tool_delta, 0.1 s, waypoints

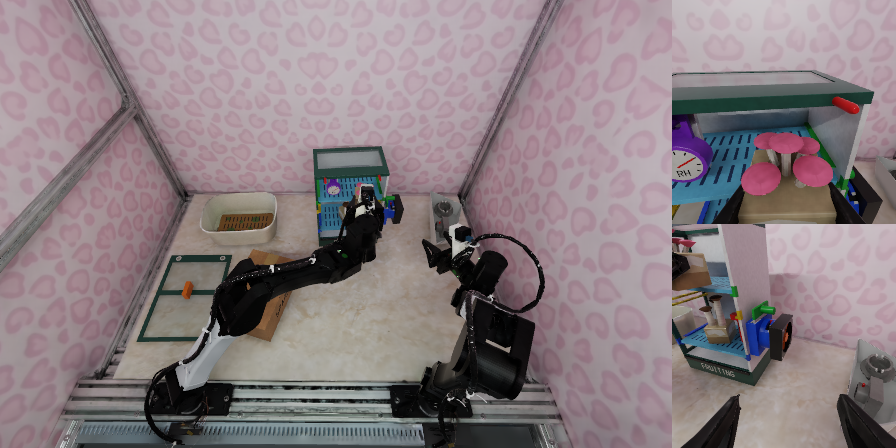R 294 691 522, -41 9 91, 91 1 41, 71. L 83 610 603, 6 0 100, 100 -1 -6, 54. Camera 880, 0 77 64, 100 0 0

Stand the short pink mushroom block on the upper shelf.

R499499500500500500501 L500499508500500501459
